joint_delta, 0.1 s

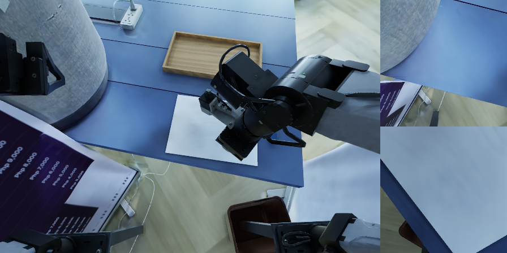R joints 42 88 70 -61 4 -6, 233 -109 122, 17 8 -98, 73 -68 7, 56. L joints -16 77 99 -84 -7 -15, 277 255 304, 47 0 -88, 1 -100 0, 92. Camera 71 5 542, 43 -2 -90, -4 -100 0

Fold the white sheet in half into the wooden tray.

R526556506520491429493
